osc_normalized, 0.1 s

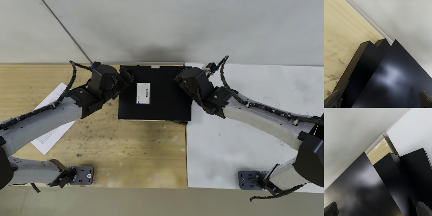R 393 -83 128, 72 21 -66, -37 -69 -63, 92. L 391 182 127, 71 -23 -67, 38 -68 63, 93. Camera 57 3 737, 33 2 -95, 2 -100 -2

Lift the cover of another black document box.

[-0.020, 0.004, 0.034, -0.002, -0.053, 0.096, -0.96, -0.026, -0.008, 0.027, 0.006, -0.047, -0.091, -1.00]
